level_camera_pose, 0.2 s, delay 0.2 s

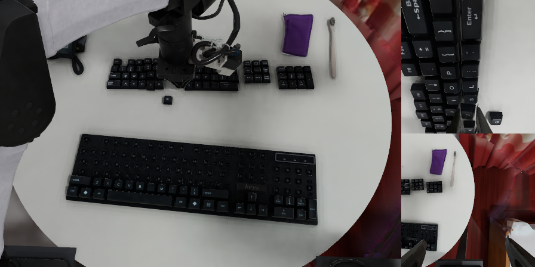R 349 240 243, -1 89 46, 100 3 -4, 92. L -49 510 354, -1 100 1, -4 0 -100, 16. Camera 535, -2 91 42, 100 2 0
R587560311499589546600503496092 L488627339499600501496500400016

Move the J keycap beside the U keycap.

L487629338498600499496499400013
